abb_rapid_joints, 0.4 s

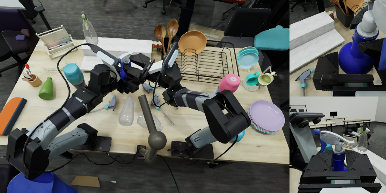R joints 36 83 35 59 -31 6, 288 82 302, 37 91 18, 93 -37 -1, 33. L joints -27 49 32 -7 7 3, 293 72 206, 75 -52 -41, -57 -82 0, 83. Camera -186 -20 849, 49 2 -87, 7 -100 1
T_ROB_R: MoveAbsJ [36.4,83.5,35.3,59.3,-31.4,6.1], vmax, fine, tool0;
T_ROB_R: g_MoveTo 33.0;
T_ROB_L: MoveAbsJ [-27.0,49.4,32.3,-6.8,7.0,3.2], vmax, fine, tool0;
T_ROB_L: g_MoveTo 83.5;

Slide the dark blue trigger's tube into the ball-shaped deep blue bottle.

T_ROB_R: MoveAbsJ [38.0,80.8,33.3,60.0,-27.1,5.0], vmax, fine, tool0;
T_ROB_R: g_MoveTo 0.0;
T_ROB_L: MoveAbsJ [-32.6,48.3,32.0,-6.2,-2.8,1.6], vmax, fine, tool0;
T_ROB_L: g_MoveTo 44.1;
